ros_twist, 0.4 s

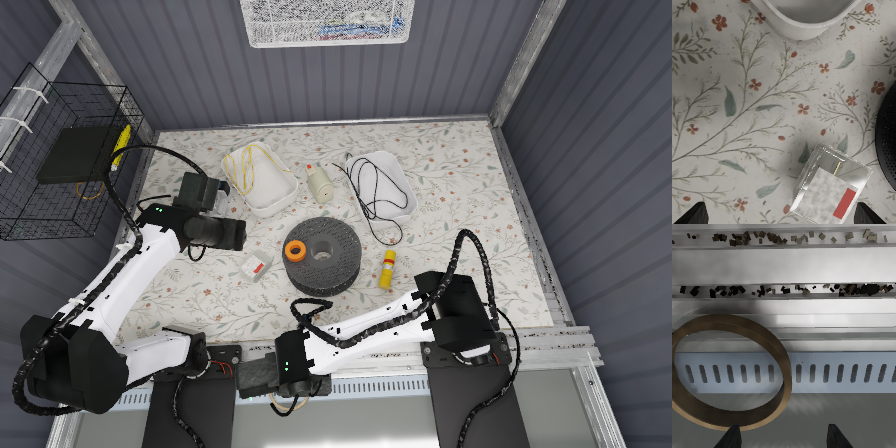R -58 51 65, -1 1 -100, -1 -100 -1, 44. L 260 230 133, 39 -12 -91, -18 -98 5, 76. Camera -158 -11 871, 51 -1 -86, -5 -100 -1

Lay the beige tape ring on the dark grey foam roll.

right_twist: {linear: {x: -0.001, y: 0.001, z: -0.081}, angular: {x: -0.01, y: 0.00, z: 0.00}}
right_gripper: {position: 0.043}
left_twist: {linear: {x: 0.000, y: 0.000, z: 0.000}, angular: {x: 0.00, y: 0.00, z: 0.00}}
left_gripper: {position: 0.076}
